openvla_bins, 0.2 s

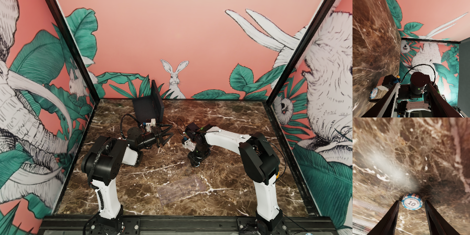R 104 229 930, -10 68 73, 75 -43 50, 51. L -29 64 879, 88 -36 30, -3 -69 -73, 57. Camera 878, 2 -63 -77

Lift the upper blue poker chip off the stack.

128 128 128 128 128 128 138 128 128 128 128 127 128 159
